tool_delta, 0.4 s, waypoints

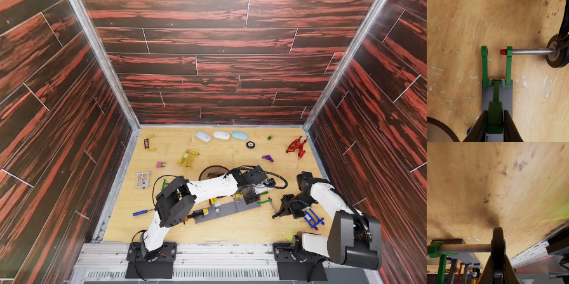R 313 848 257, -40 91 -12, 26 -2 -97, 12. L 192 817 327, 43 89 11, 24 0 -97, 16. Camera 911, 0 78 62, 100 0 0

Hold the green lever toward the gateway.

R500484501502500500488 L500500500500500500496
